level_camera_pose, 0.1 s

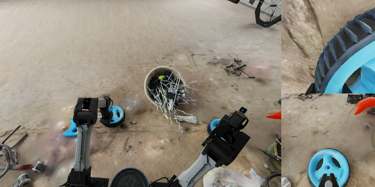R 578 732 433, 66 49 57, 65 0 -76, 6. L -249 941 529, 0 100 -5, 25 5 97, 37. Camera 1009, 0 75 67, 100 0 0
R645683358566549557565500424006 L438735382500600495525505597037

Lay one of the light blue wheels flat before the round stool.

R637682352564553556566501425000 L438726384500600499526501597000
